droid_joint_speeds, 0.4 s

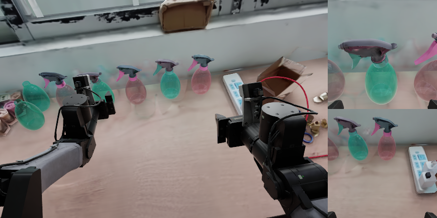R joints 0 47 42 -20 1 0, 311 -228 243, 90 0 -44, -1 -100 0, 91. L joints -10 104 56 32 -7 -4, 518 158 167, 96 -6 -28, -6 -100 2, 91. Camera 5 -9 713, 61 -7 -79, -16 -99 -4

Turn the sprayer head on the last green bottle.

[0.00, 0.00, 0.00, 0.00, 0.00, 0.00, 0.00, 0.00, 0.00, 0.00, 0.00, 0.00, 0.01, 0.00]
